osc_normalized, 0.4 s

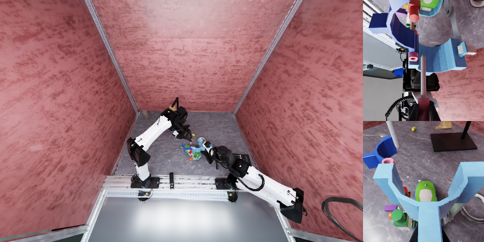R 177 -106 178, 58 64 -51, 75 -66 2, 14. L 210 -11 279, -28 -64 -72, 89 -45 4, 11. Camera -130 52 873, 64 0 -77, 1 -100 1

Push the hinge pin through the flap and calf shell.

[0.000, -0.001, -0.001, 0.005, 0.003, 0.008, 1.00, -0.002, 0.001, -0.004, 0.001, -0.003, 0.002, 1.00]
